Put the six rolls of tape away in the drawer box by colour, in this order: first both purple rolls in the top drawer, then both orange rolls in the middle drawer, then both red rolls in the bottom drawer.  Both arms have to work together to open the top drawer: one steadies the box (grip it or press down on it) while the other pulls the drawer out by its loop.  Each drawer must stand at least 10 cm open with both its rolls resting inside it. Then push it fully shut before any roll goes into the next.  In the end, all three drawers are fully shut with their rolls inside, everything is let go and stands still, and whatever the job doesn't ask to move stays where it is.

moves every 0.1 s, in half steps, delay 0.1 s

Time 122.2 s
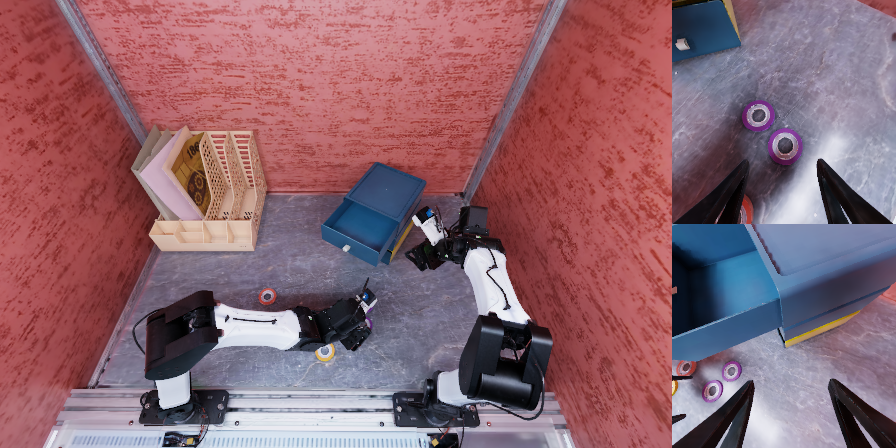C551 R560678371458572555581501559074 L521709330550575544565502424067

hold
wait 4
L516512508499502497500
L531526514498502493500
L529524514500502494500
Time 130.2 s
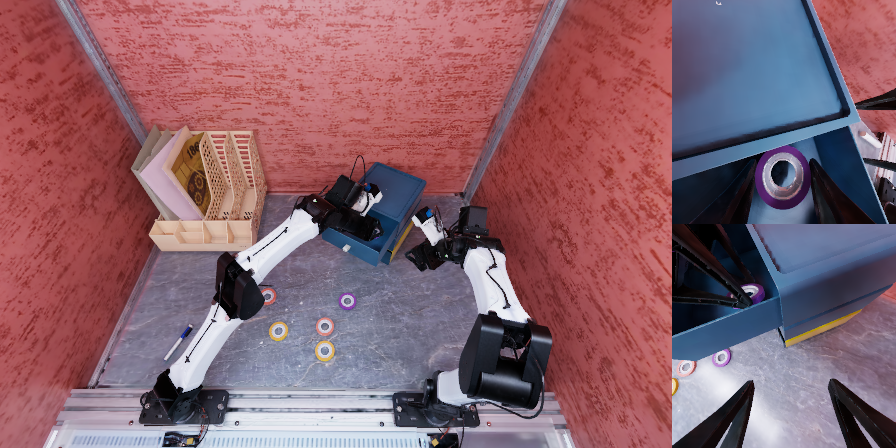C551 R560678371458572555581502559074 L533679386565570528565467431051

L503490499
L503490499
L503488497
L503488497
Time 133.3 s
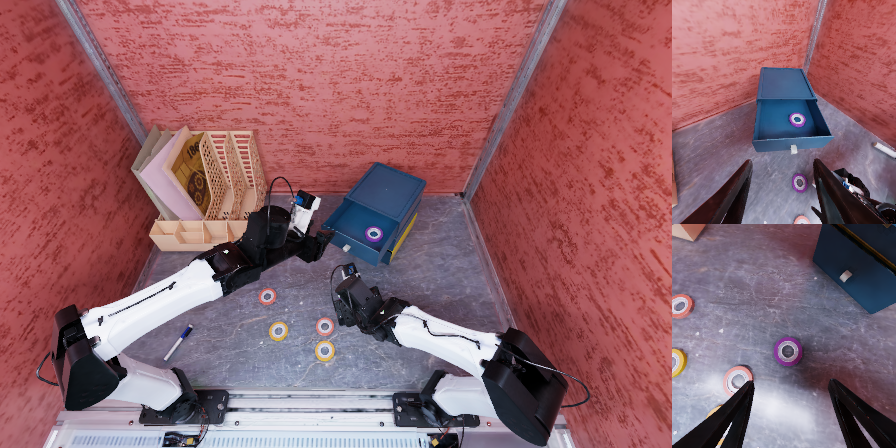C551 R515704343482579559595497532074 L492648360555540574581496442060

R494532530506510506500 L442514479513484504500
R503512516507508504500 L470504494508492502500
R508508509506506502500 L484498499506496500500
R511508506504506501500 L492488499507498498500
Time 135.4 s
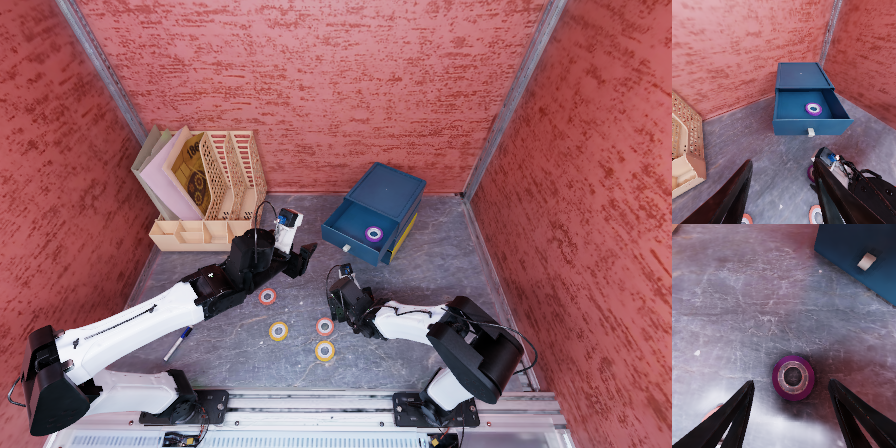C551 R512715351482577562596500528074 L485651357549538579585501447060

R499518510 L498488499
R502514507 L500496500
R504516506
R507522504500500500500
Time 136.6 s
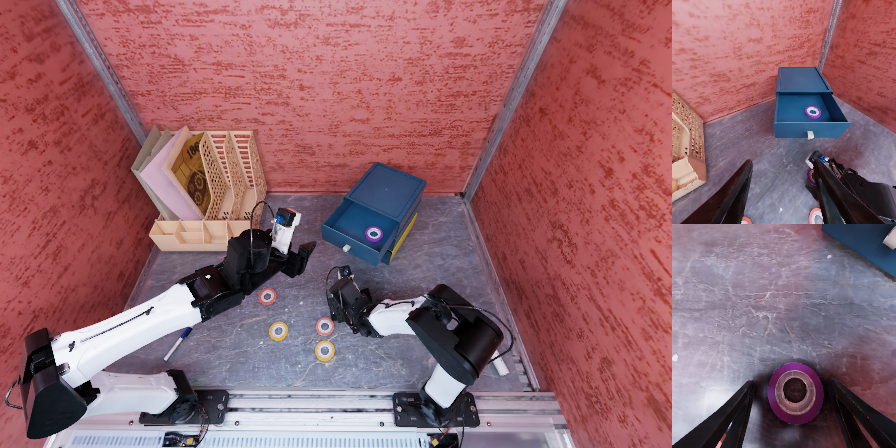C551 R512720352482578560596501528074 L485649357549536579585501447060

R507500504
R507500504
R507500504
R505500504
R506500502
R506502502
R506502502
R504502499
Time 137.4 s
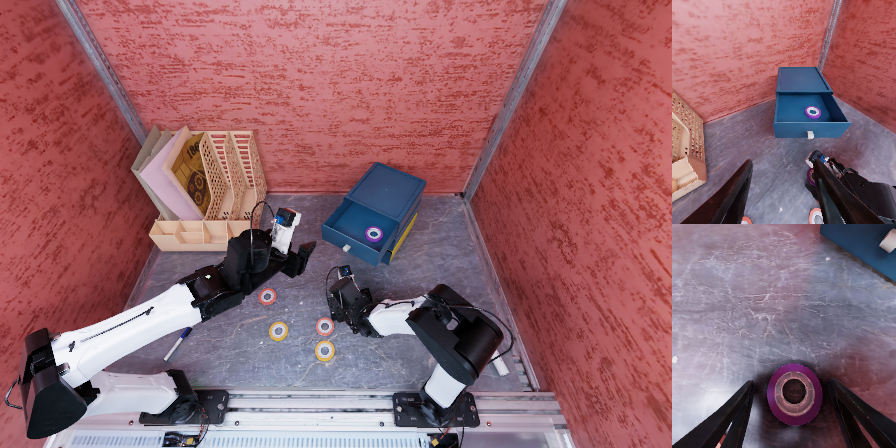C551 R512720353482577561596500528074 L485649357549536579585501447060

R506502500
R506502500501500498466
R504502499501500498466
R504502499501500498481
R506504500501502498488
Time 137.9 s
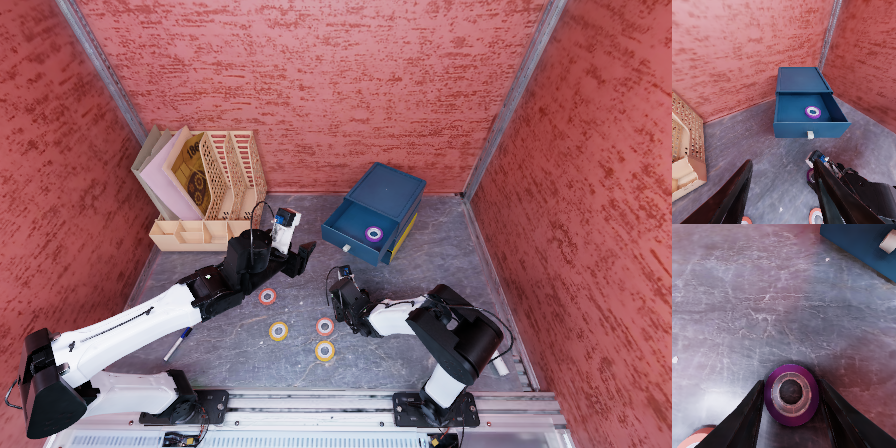C551 R512720353482577561596500528053 L485649357549536579585501447060

R506502500501502498488
R504502499501502498488
R502474507510502503490
R500446513518504510490
R503424503521506513490
R507412492520508515490
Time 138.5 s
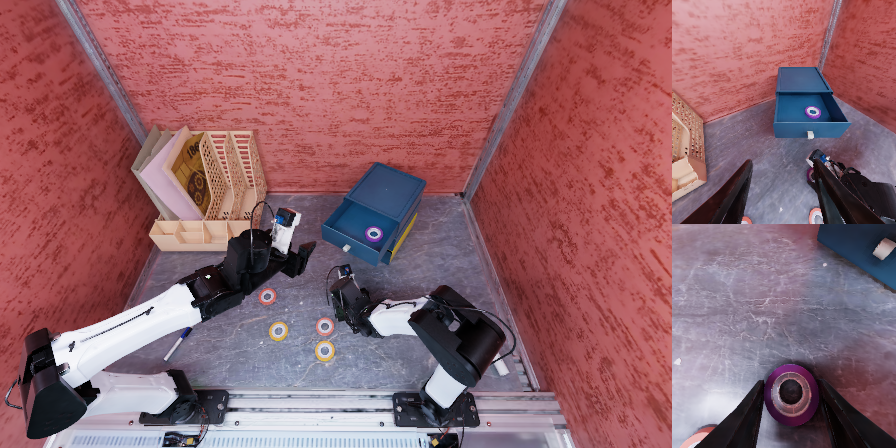C551 R512717353481575563596501527053 L485649357549536579585501447060

R514396469516516516490
R522390446510522514490
R528384440500526513490
R535382446492528512490
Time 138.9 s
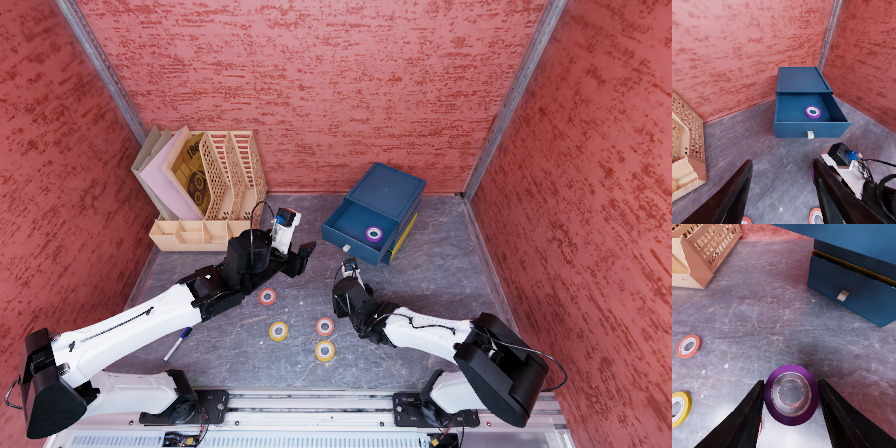C551 R511699349477566572597508524053 L485649357549536579585501447060

R540376469481530513490
R544378476474530517490
R543386491470530515490
R540396499467528517490
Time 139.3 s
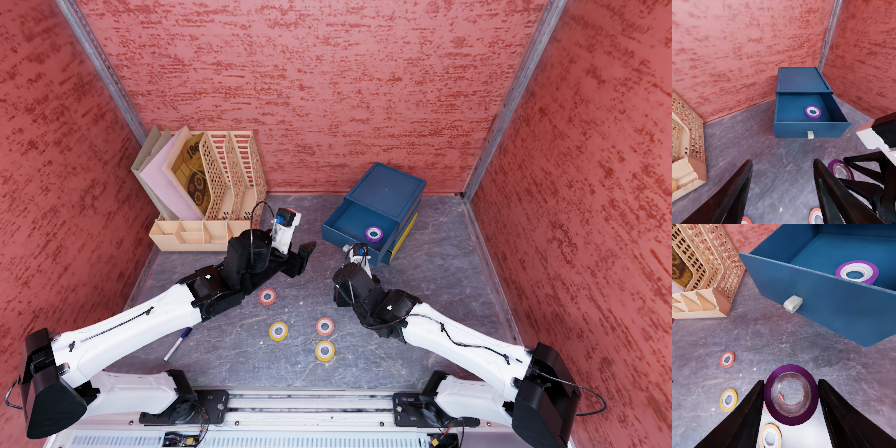C551 R513676347478565573597520511053 L485649357549536579585501447060

R530402525468526521490
R518408548469524524490
R513430582472522527490
R508446604476520528490
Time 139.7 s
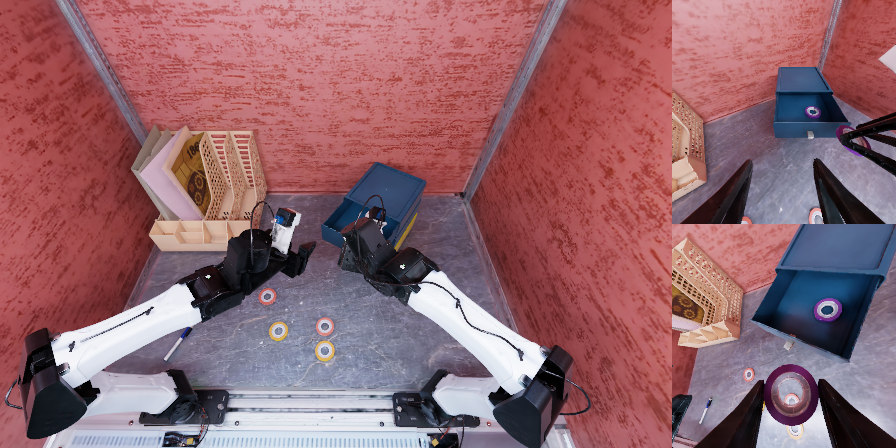C551 R516654359481570569593535491053 L485649357549536579585501447060

R510472617479520527490
R506484624481518525490
R502502602485514520490
R500512584487510515490
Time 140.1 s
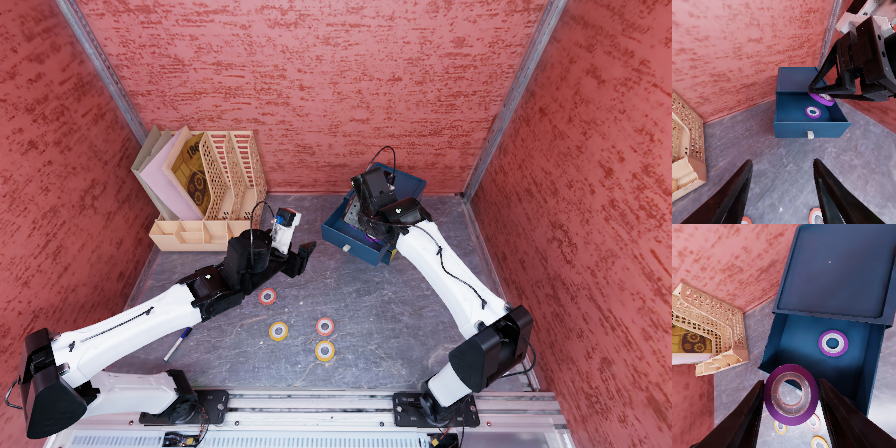C551 R519650379482573566587543477053 L485649357549536579585501447060

R494528544487504508490
R492534525489502503490
R490544511487500500490
R492548510486500498490
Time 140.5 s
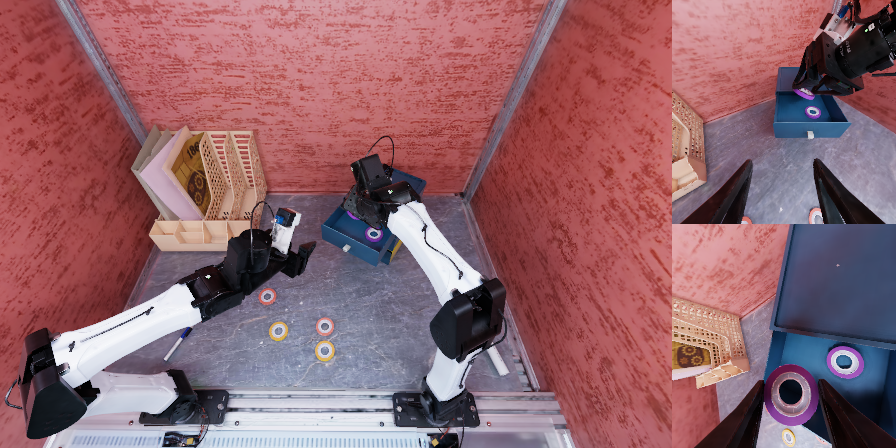C551 R518656388482577562585543471053 L485649357549536579585501447060

R492556512484500497490
R492558512484500497490
R492554510484500497490
R493552508486500498490
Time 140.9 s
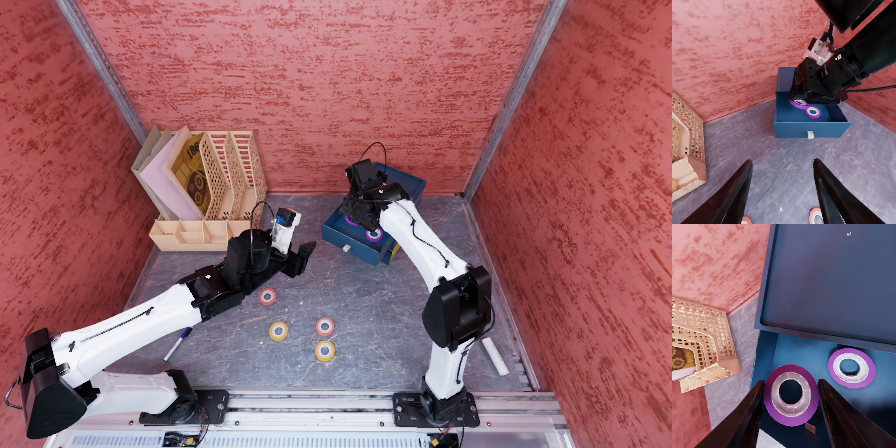C551 R517665390485581556587538468053 L485649357549536579585501447060

R494550506487500496490
R496550507487500496490
R492536504492500498490
R491520503497500497490
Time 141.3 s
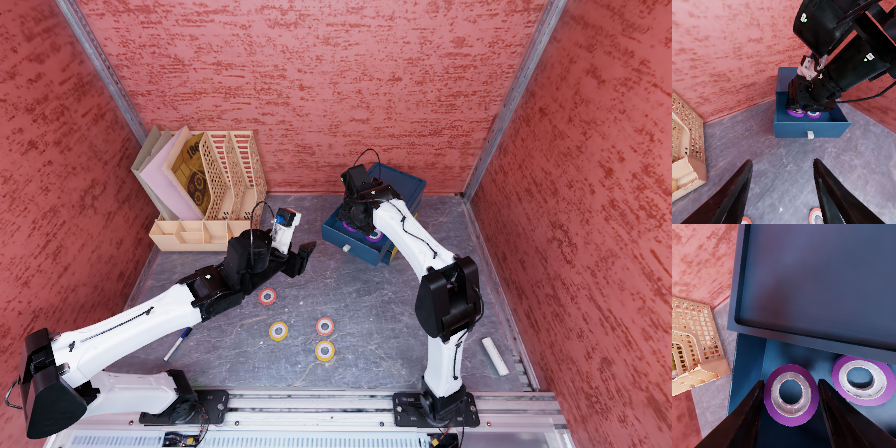C551 R517674391487586550588533466053 L485649357549536579585501447060

R491504501
R496500501
R496500501
R496500501
R496500501
R496500501
R496500501
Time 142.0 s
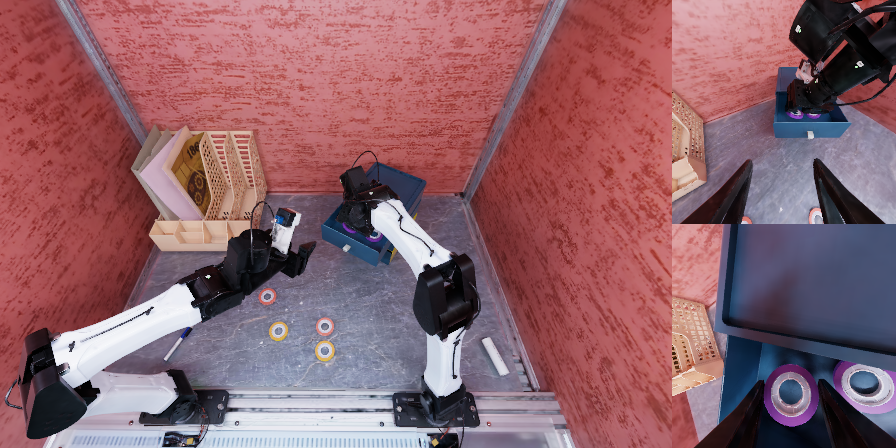C551 R516676391488586549588532465053 L485649357549536579585501447060

hold
hold
hold
hold
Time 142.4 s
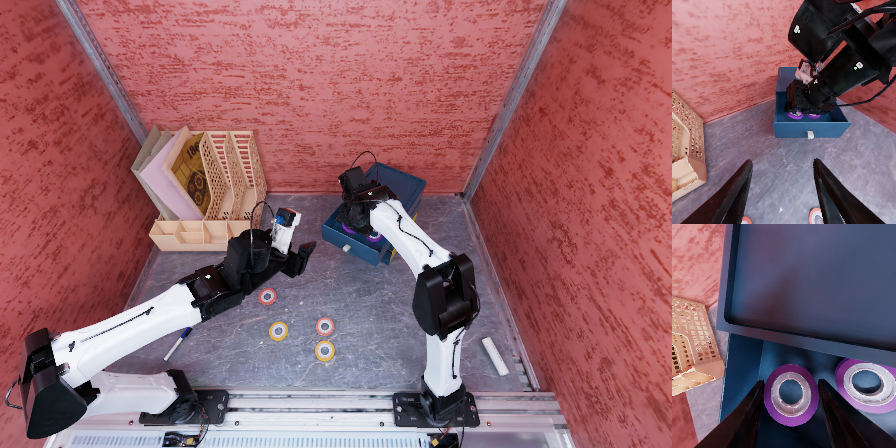C551 R516676391488586550588532465053 L485649357549536579585501447060

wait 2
R499498502500498500514
R499498502500498500508
R499498502502500501505
hold
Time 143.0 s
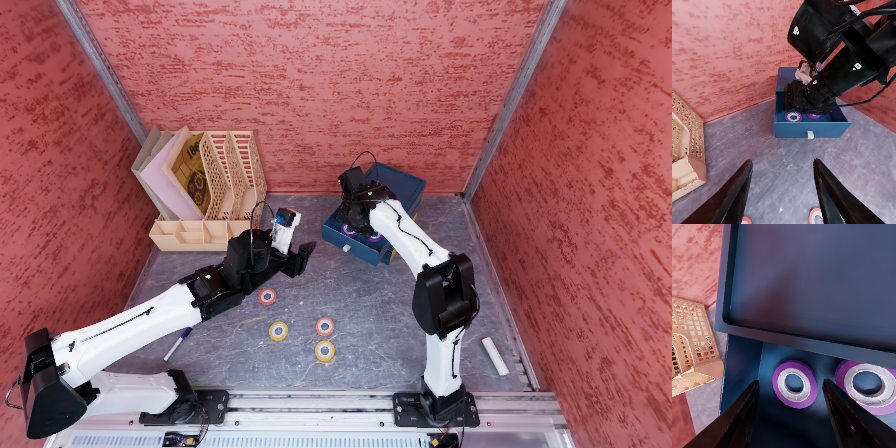C551 R516676392488586550588532465062 L485649357549536579585501447060

hold
hold
hold
R504466495507498504500
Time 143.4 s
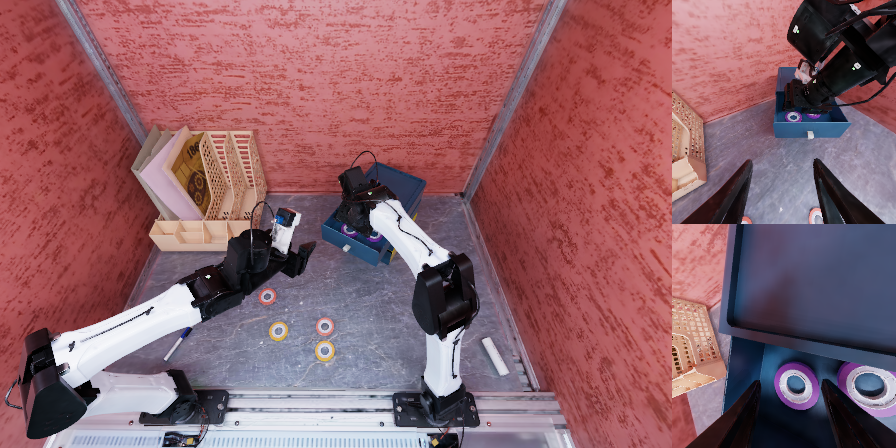C551 R516676392488585551588533465060 L485649357549536579585501447060

R504432493516498509500
R509404486522498511500
R511378480527498515500
R515374473529498516500
R514382471527498515500
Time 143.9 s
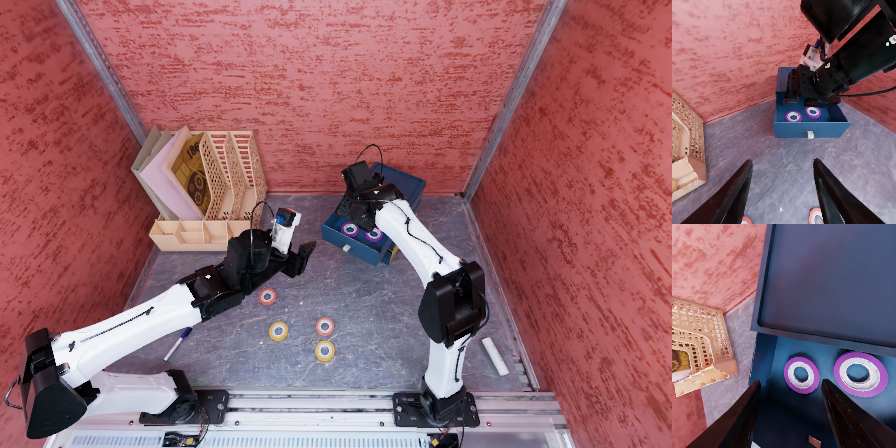C551 R517662390484579559586540469060 L485649357549536579585501447060

R513394466523496512500
R514404463522496511500
R519426447513486506500
R524442432504476501500
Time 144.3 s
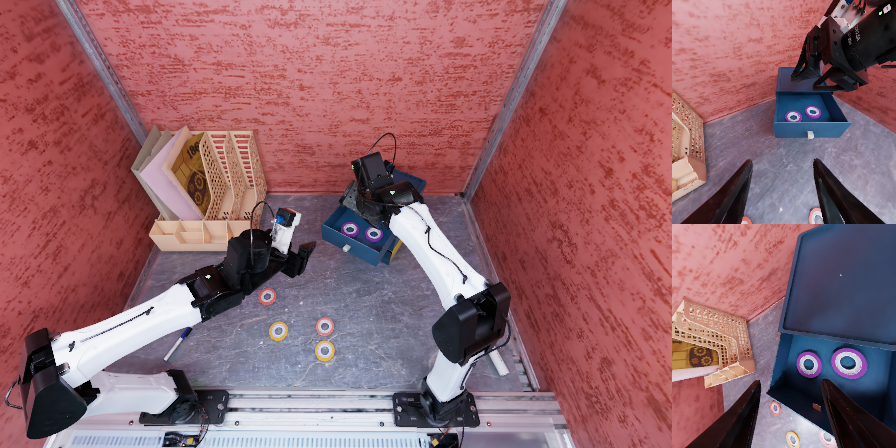C551 R518647386479570568584549475060 L485649357549536579585501447060

R523470417496458492500
R525492411490444484500
R524512409488436479500
R520522408487430477500
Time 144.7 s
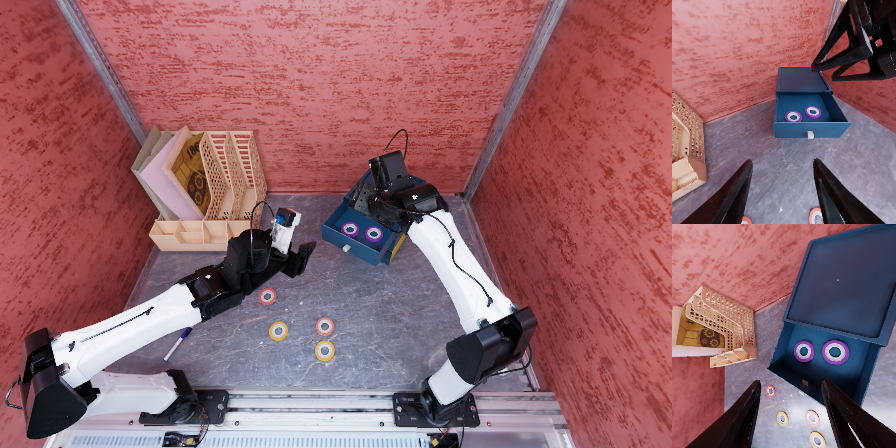C551 R523643376470572563589544492060 L485649357549536579585501447060

R517526409487430475500 L518514504501498496500
R518526407489430475500 L537530508504494495500
R520524408491430476500 L562564510504494493500
R522522406492430474500 L578592513502494494500
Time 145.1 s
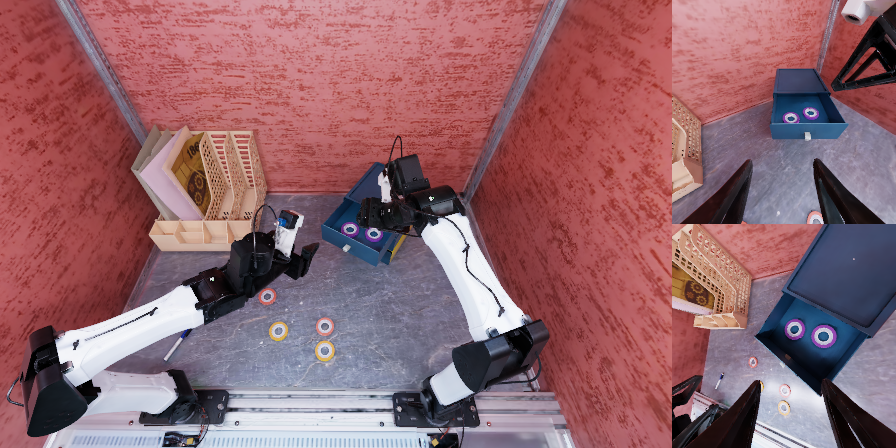C551 R526646368464579550593534514060 L488651356550534580585501447060

R522520408494430475500 L583614517501494496500
R520518406495430475500 L586614520501496496500
R522514406499430477500 L582578546502496494500
R525510405502430475500 L577548567501498492500
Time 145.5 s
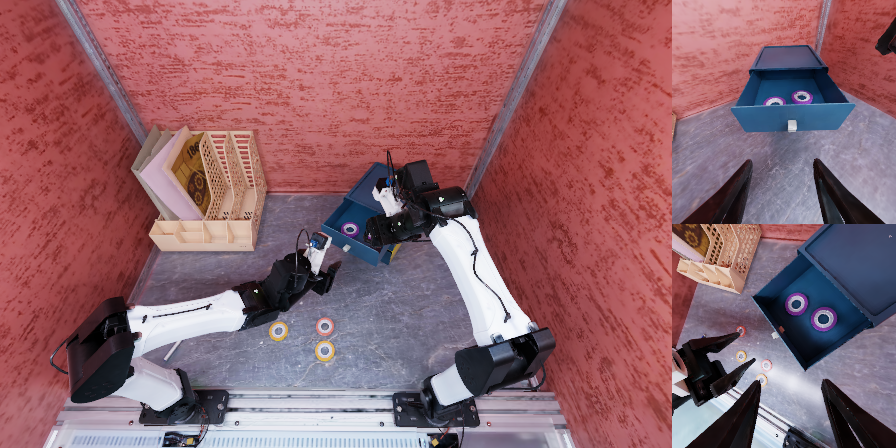C551 R530650356462586535587520544060 L503675357549539578584504445060

R527510406502432475500 L564518582499498496500
R530510409502434473500 L555500590499500497500
R530512415504442476500 L549500590
R530514421504448476500 L548514585
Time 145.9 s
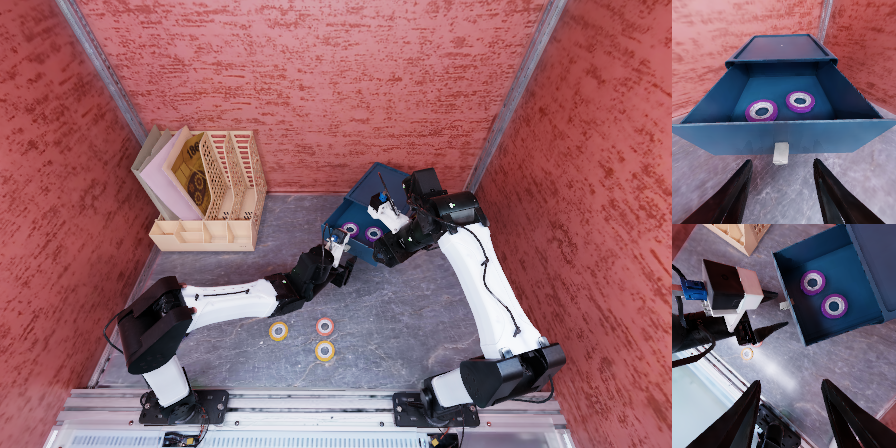C551 R533650348465589528574509566060 L512678368549539578584503446060

R519508443505462485500 L547526581494502506500
R504500461504472493500 L547528581494502506500
R498500474501482498500 L547524583494502506500
R499500479497490501500 L546524585494502506500
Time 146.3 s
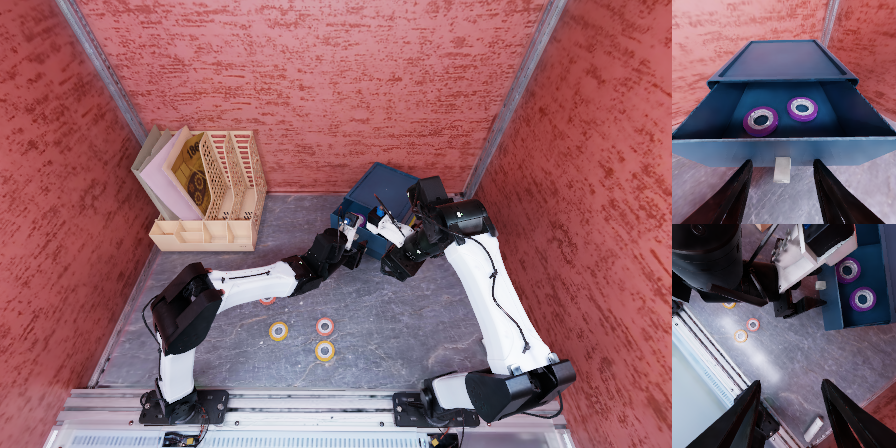C551 R535651342467591526562500578060 L520678381549539578584502447060

R499502479496494501500 L540520576494502504500
R499502479495494503500 L534516568
R499502479495496503500 L525498546500500500500
R499500479495496503500 L521478532504500495500
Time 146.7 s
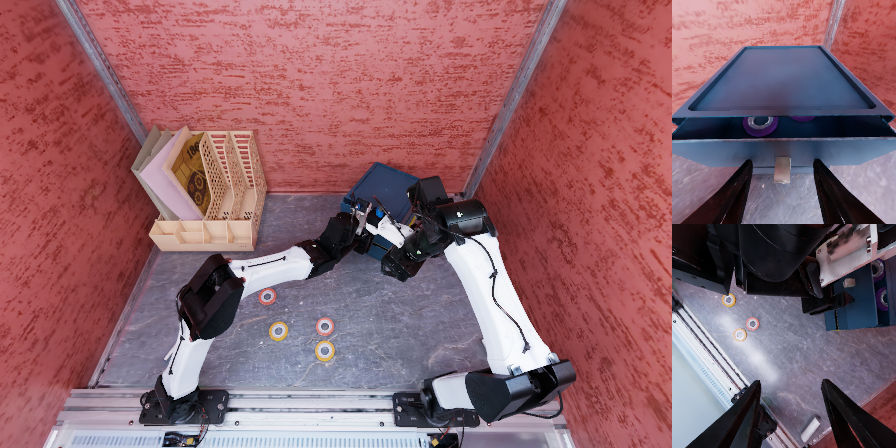C551 R536651342467591526561499579060 L526678392549539578584502446060

R499500479495496503500 L511484518
R499500479495496503500 L508496515
R499500479495496503500 L504508512
R499502479495496503500 L504512512
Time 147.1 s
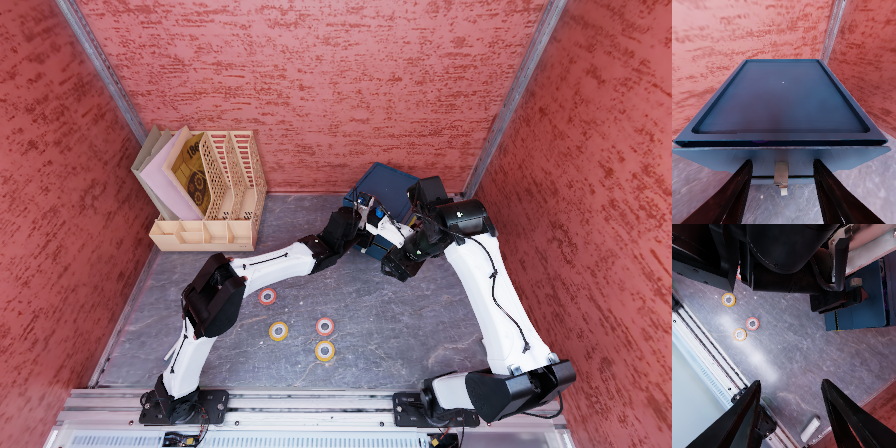C551 R536651342467591526561499580060 L528674393550536579585501447060

R499502479495496503500 L504512512
R498500480495496503500 L504512512
R498500480495496503500 L504512512
R497500482497496503500 L504512512
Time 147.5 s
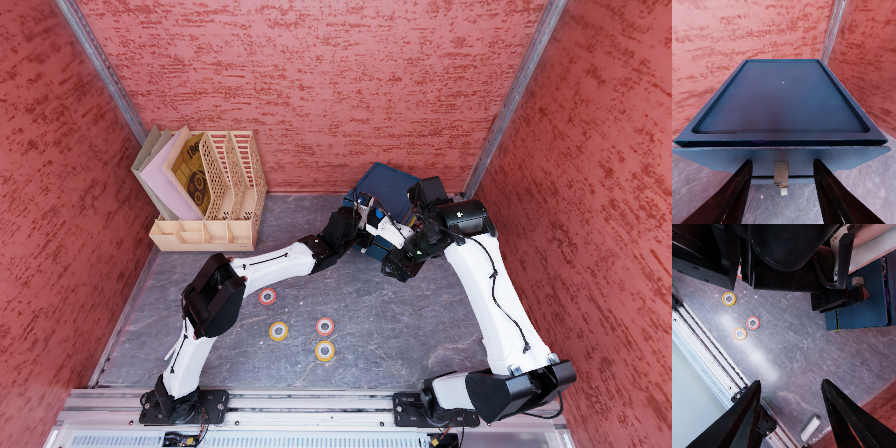C551 R536651341467591526560499580060 L528674394550536579585501447060

R497500482 L503512511
R497500484 L499512508
R497498484 L498508506
R496498486 L497504503
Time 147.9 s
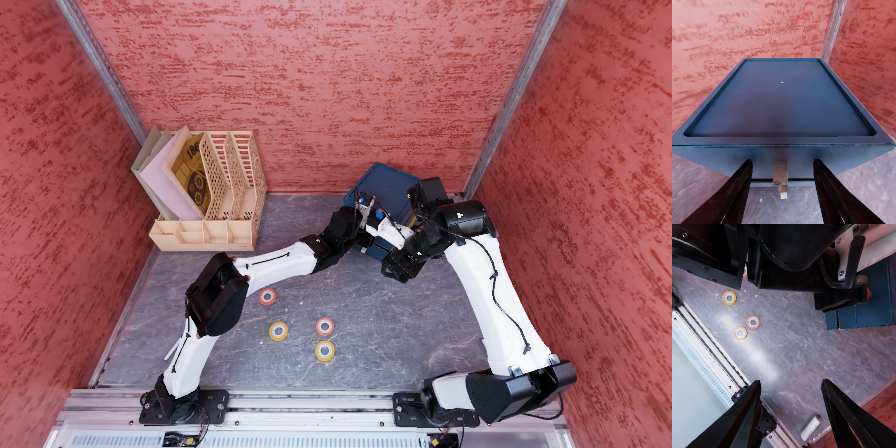C551 R536651341467591526560499580060 L529675394550536579585501447060

R496498486 L497504503
R496498486 L497504503
R496498486 L497504503
R496498486 L497504503
R498498487 L497504503
R497500489 L499504504
R499502491 L499504504
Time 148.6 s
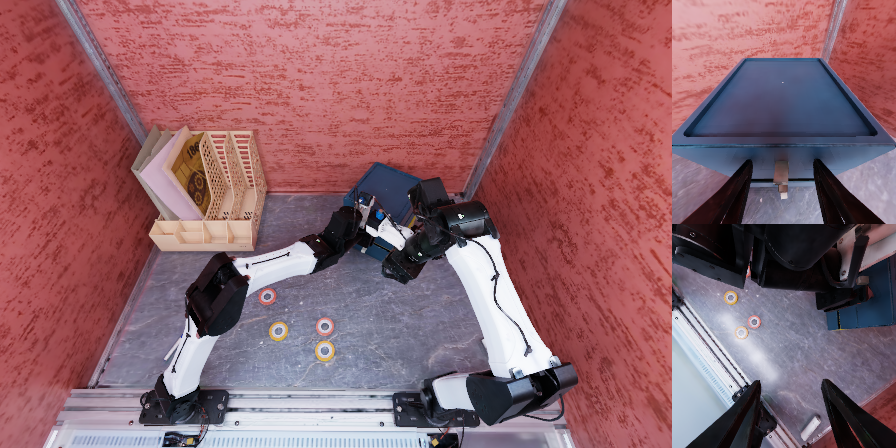C551 R536651340467591525559499581060 L529675395550536579584501447060

R497502495
R499502496
R499502496
hold
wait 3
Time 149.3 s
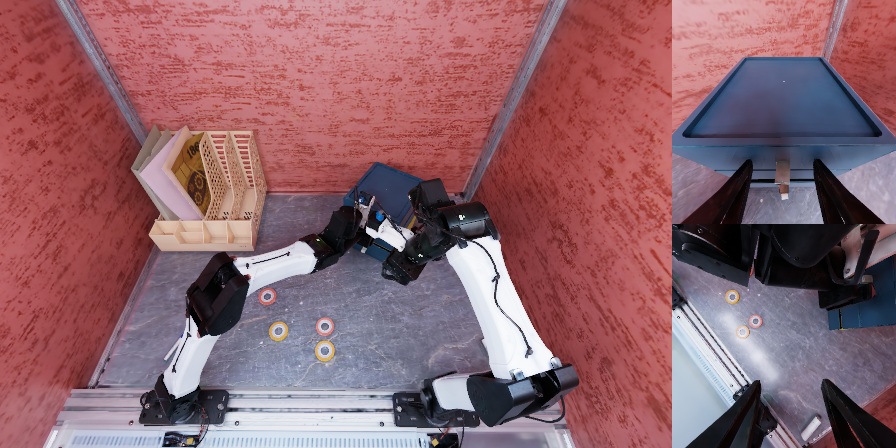C551 R536651340466591525559500581060 L529676395549537579585501447060

hold
hold
hold
hold
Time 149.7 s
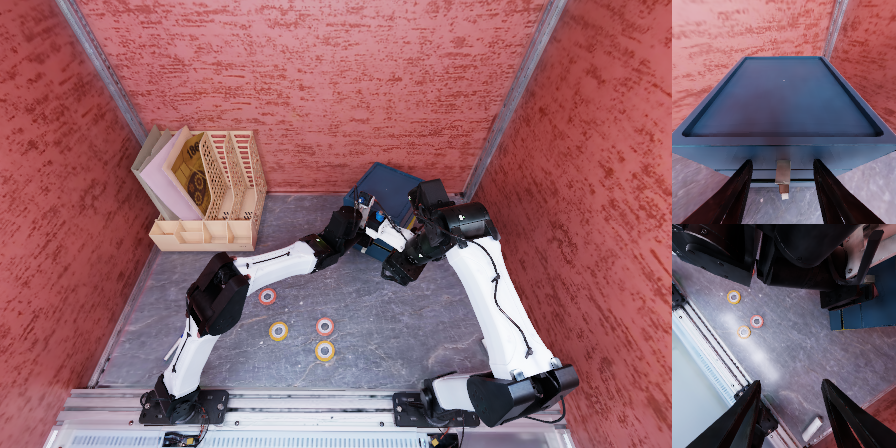C551 R535651339466591524559501581060 L529676395549537579585501447060

hold
L492472480506498494471
L483446461513498487471
L474460443511500485485
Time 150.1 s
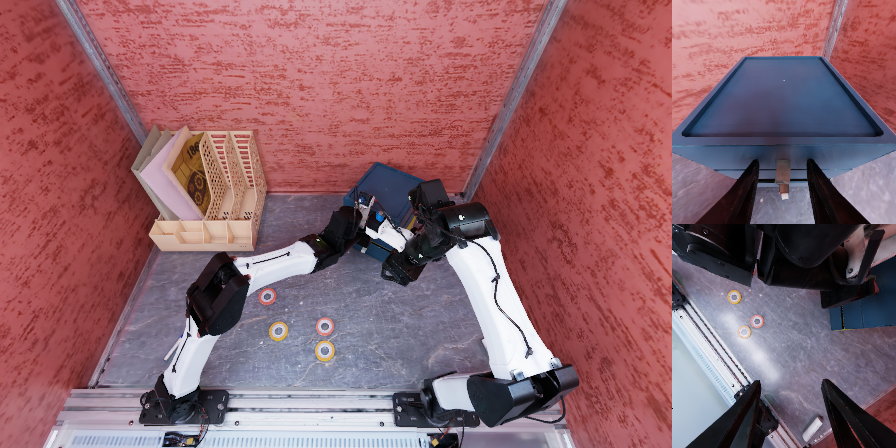C551 R535651339466591524559501581060 L528677394549537579585501447032

L466460436512498483500
L479518449509500486500
L489588463504498493500
L499604496501498496500
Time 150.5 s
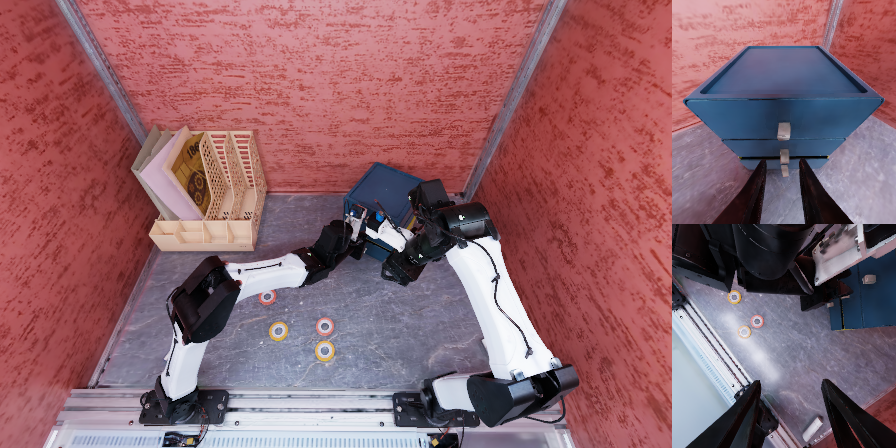C551 R535651339466591524559501581060 L523682386550535579584501446032

L508598520498498499500
L511568531495500503500
L512530533495502503500
L517492539
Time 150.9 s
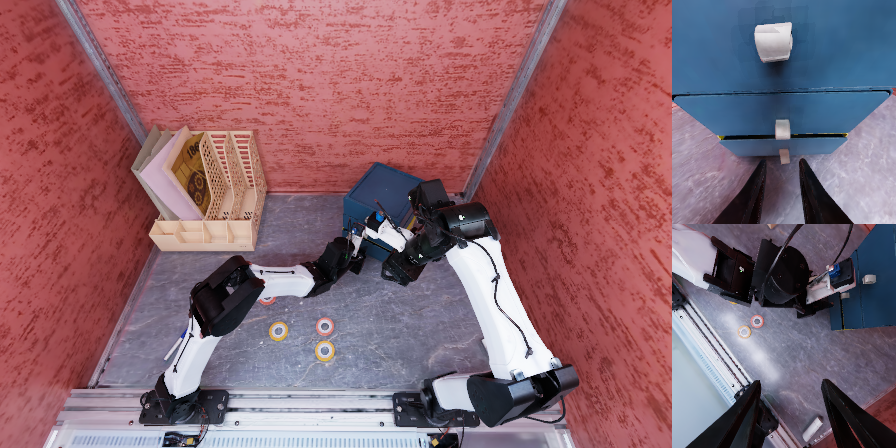C551 R535651339466591524559501581060 L524700389549541577584502446032

L519484538
L517494525
L514506515497502501500
L506500500500500500500
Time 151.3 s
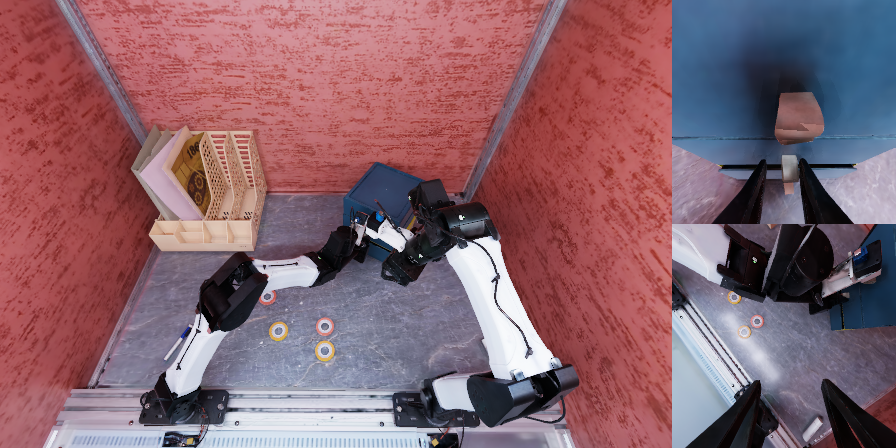C551 R535651339466591524559501581060 L527696395549538578584501446032

L505486491505498497500
L503486490
L503486490
L500486494
L500486494
L500486494
L500486494
L500488494
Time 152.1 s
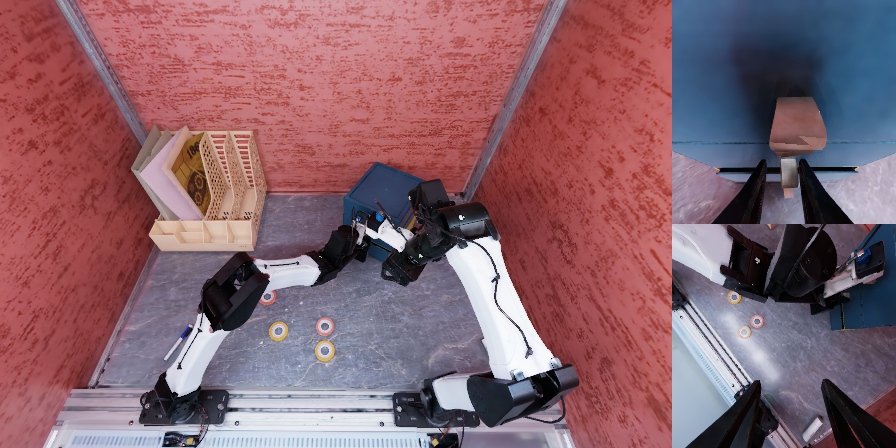C551 R535651339466591524559501581060 L527696396549538579585501447032

L500490494
L500490494
L499488497
L498486499
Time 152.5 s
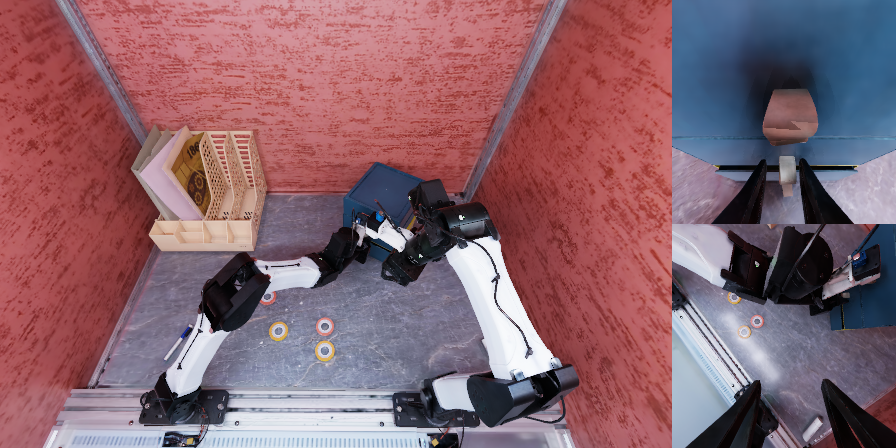C551 R535651339466591524559501581060 L528696395549537579585501447032

L498486499
L498486499
L499478497
L497468495
L499470497
L499476497
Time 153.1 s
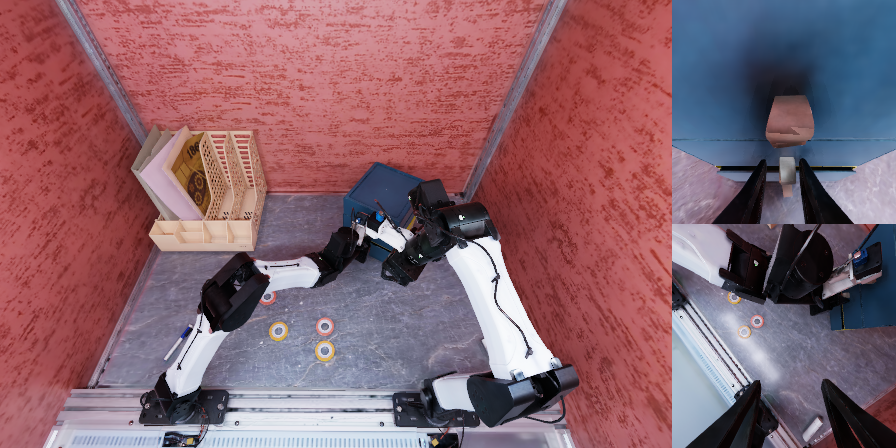C551 R535651339466591524559501581060 L528693395549536579585501447032

L499498497
L500514500
L500516500
L500514500
L500514500
L500514500
L500514500
L501514498
L500514500
L500514500
L500514500
L500514500
L500514500
L500514500
L500512500
L501512498497500503468
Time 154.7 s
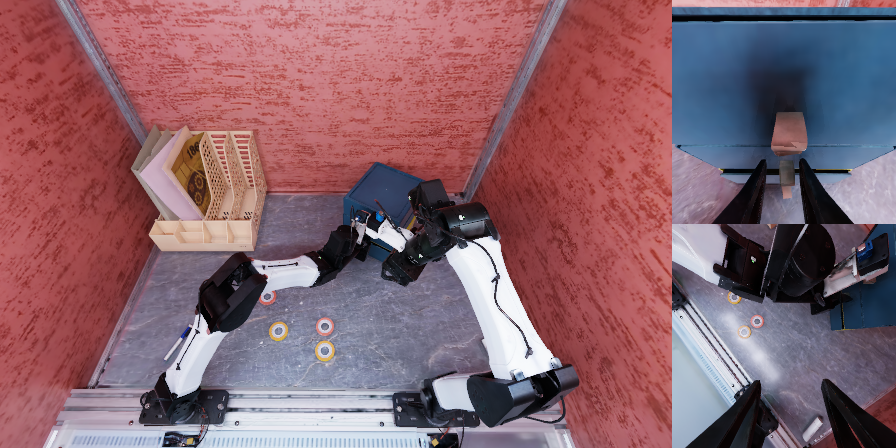C551 R535651339466591524559501581060 L528692395549535580585500447032

L500512500497500503468
L501512498497500503487
L497512501497498503493
L497512501497498503493
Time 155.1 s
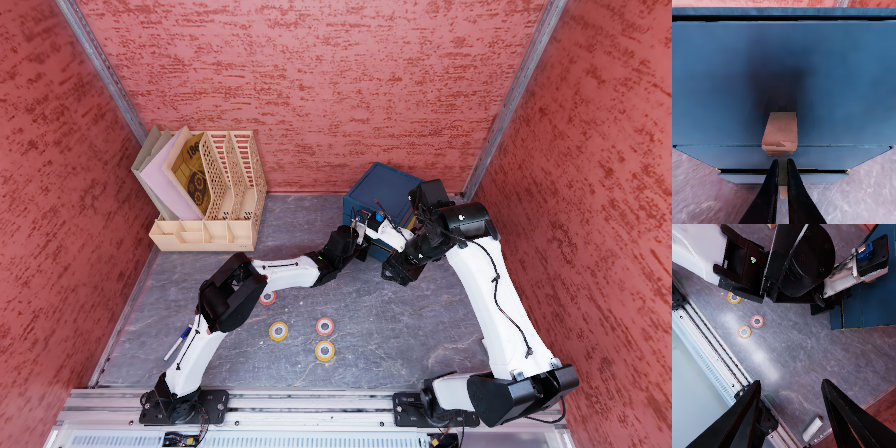C551 R535651339466591524559501581060 L528692395550535579585500447008

L497512501497498503493
L491488482503498497493
L482464465507496492493
L466462438507496492493
L455460424505496491493
L449462418505496491493
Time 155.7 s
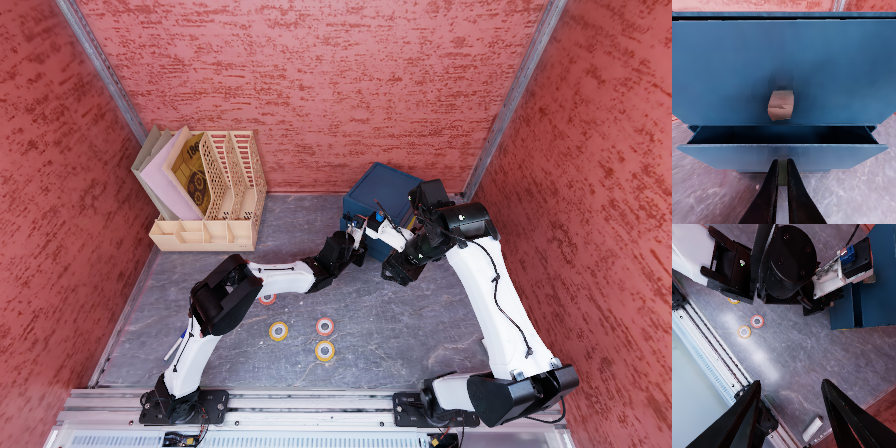C551 R535651339466591524559501581060 L523692387550534580585501447008

L449464418505496491493
L449468418504496493493
L449470418502496492493
L454474428502496494493
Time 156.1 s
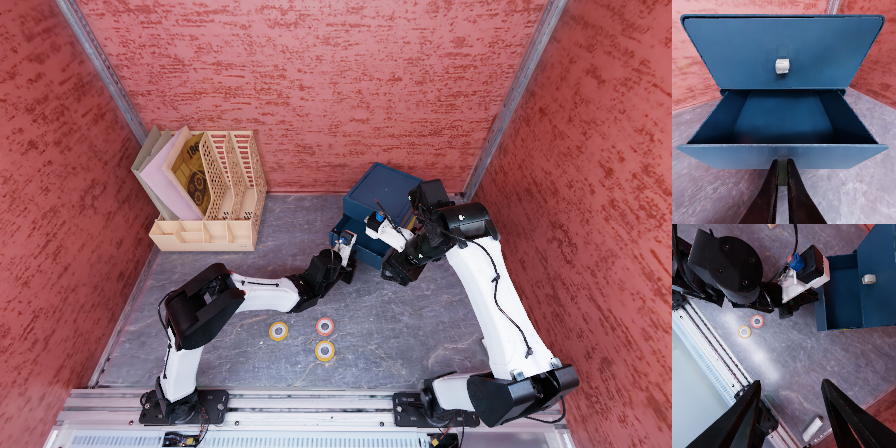C551 R535651339466591524559501581060 L515692373549534580585501447008

L458478436501498496493
L469490458500500500493
L475502473497500503493
L485500487
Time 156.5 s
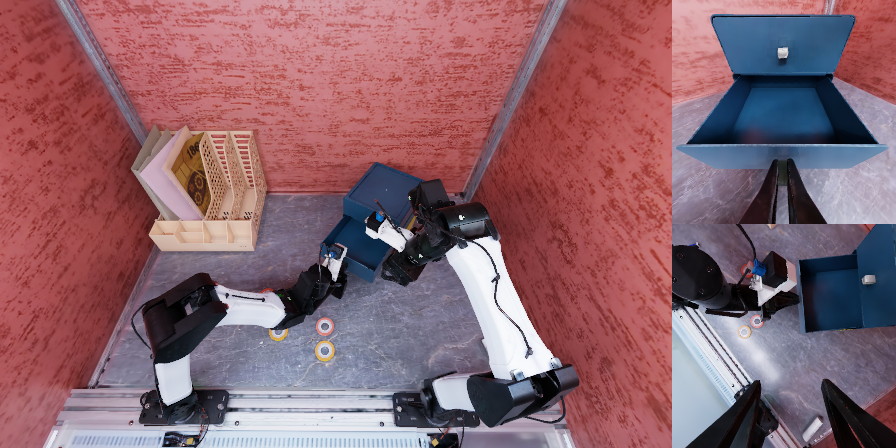C551 R535651339466591524559501581060 L510692365549535580585500447008

L489500490
L490500492
L490500492
L490500492
L490500492
L490500492
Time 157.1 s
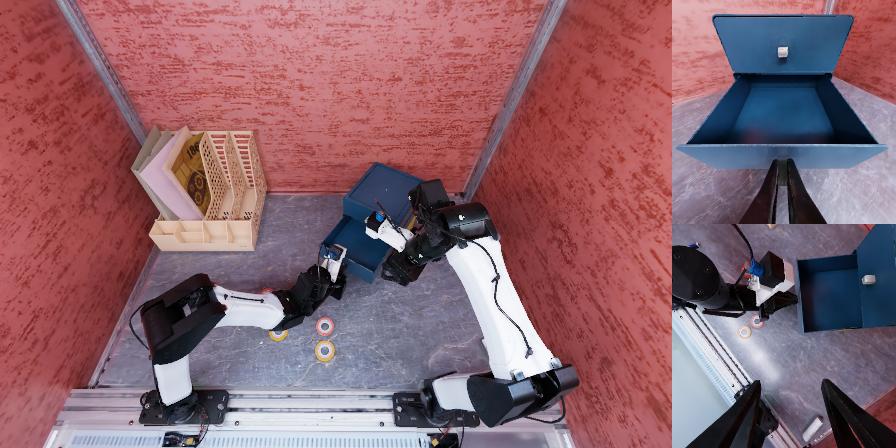C551 R535651339466591524559501581060 L510692365549535580585500447008

L491500495
L494500498
hold
hold
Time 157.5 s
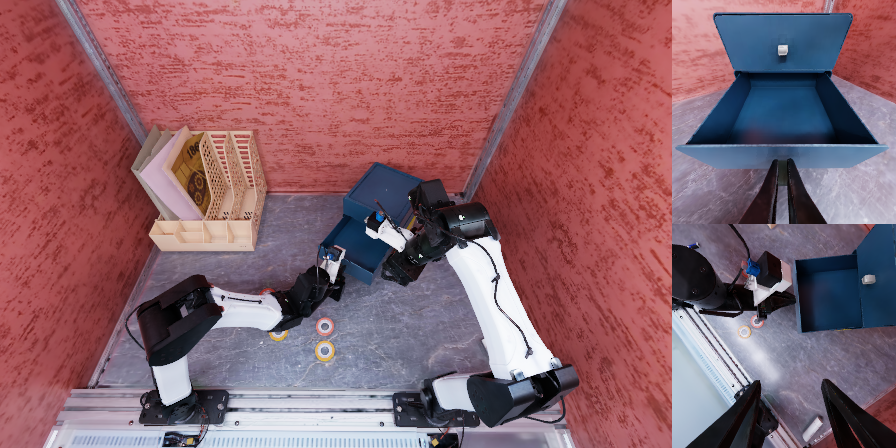C551 R535651339466591524559501581060 L509692364549536579585500447008

hold
hold
R500498500500500500515 L500500500499500502540
R499498502500500500515 L500500500499502502540
